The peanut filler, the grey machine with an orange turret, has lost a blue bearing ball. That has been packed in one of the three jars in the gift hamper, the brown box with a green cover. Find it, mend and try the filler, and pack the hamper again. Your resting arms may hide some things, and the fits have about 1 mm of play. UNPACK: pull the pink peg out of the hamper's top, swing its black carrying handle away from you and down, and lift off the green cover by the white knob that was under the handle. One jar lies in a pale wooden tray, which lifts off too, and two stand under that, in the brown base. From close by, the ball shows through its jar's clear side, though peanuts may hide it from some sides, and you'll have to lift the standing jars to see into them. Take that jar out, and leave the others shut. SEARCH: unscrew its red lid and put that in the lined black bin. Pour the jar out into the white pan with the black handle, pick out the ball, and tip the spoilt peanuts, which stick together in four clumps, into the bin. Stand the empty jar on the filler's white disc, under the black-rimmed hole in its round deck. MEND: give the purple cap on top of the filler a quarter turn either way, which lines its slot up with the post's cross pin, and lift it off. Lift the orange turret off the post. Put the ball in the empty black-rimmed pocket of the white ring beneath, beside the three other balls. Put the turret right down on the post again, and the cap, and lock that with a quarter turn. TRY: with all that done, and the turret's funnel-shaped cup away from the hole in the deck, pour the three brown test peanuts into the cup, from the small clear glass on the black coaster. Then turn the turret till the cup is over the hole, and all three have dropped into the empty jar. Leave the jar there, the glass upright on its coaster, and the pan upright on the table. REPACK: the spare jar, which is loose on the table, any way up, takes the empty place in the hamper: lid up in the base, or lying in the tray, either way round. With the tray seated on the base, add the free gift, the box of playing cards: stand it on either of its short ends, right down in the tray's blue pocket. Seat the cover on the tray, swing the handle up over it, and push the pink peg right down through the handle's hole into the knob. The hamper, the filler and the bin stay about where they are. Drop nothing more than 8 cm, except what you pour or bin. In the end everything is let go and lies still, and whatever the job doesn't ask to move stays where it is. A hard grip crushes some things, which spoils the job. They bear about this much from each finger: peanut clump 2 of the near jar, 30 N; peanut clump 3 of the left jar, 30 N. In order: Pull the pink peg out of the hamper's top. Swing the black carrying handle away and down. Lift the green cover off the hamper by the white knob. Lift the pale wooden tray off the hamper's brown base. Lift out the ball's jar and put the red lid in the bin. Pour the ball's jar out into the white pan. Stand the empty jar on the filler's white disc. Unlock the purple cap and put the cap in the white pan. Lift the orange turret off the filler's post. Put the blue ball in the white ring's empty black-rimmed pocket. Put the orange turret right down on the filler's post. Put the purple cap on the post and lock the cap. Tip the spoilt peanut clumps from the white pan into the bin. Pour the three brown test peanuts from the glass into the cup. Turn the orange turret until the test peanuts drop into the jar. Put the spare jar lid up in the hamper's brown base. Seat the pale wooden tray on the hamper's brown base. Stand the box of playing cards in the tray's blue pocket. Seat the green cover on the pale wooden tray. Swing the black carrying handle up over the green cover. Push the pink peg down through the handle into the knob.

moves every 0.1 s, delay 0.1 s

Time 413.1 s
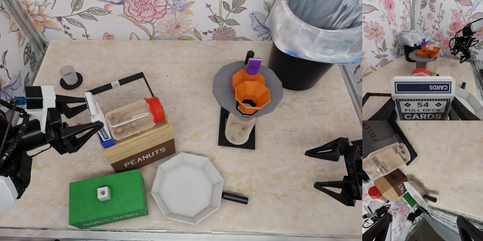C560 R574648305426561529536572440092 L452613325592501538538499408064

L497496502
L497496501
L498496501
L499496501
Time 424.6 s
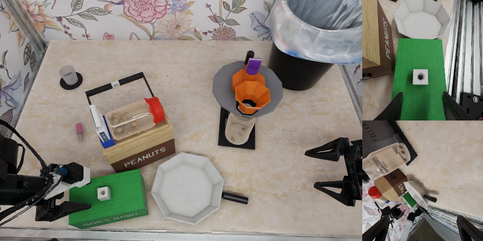C560 R574648305426561529536572440092 L442646290569571510519495402055

L500499501
hold
L501501502
L503503502
L507507504502500501500
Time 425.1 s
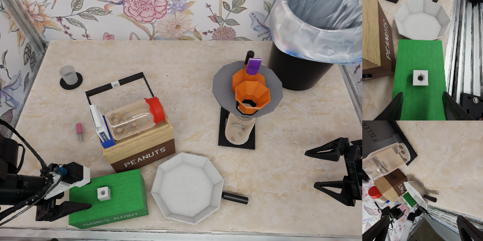C560 R574648305426561529536572440092 L443646290570571510519495402055

L510511506
L511512508503498501500
L509511510503497501500
L506509512503497501500
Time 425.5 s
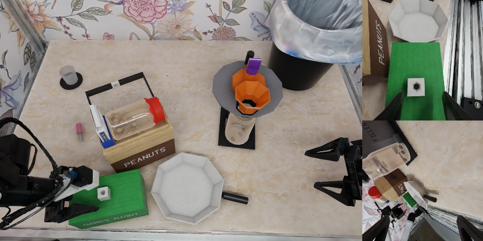C560 R574648305426561529536572440092 L447649289570571508516495401055

L504507511503497501500
L503506511503497501500
L504506509503497501500
L504506509504497501500
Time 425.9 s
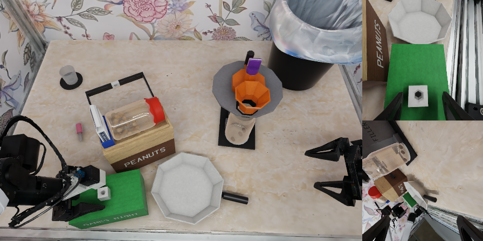C560 R574648305426561529536572440092 L449651291570571509517495402055

L503505509504498501500
L502504509503498501500
L500502509503498501500
L499502507503498501500
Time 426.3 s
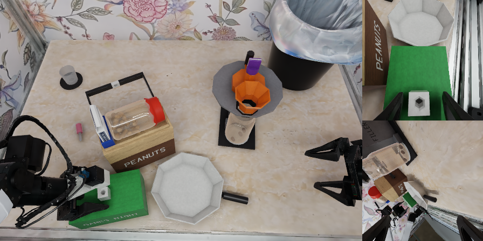C560 R574648305426561529536572440092 L450652291569571510518497402055

L498502506502498501500
L498502505
L499501505502499501491
L499501504502499501491
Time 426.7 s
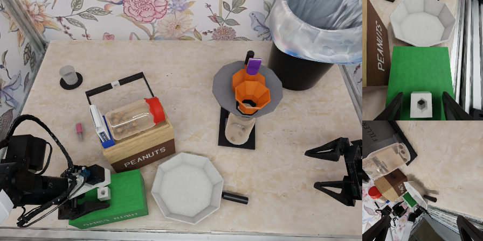C560 R574648305426561529536572440092 L451652292569571511519497402053

L499501502502500501482
L499501501501500501482
L499501500501500501482
L499501500500500501482
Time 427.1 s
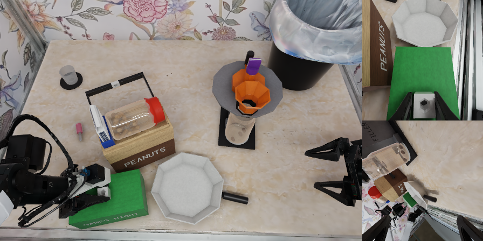C560 R574648305426561529536572440092 L450652293569571513519499402026

L499501500500500501483
L499501500500500501485
L499501500500500501491
L499501500500500500491
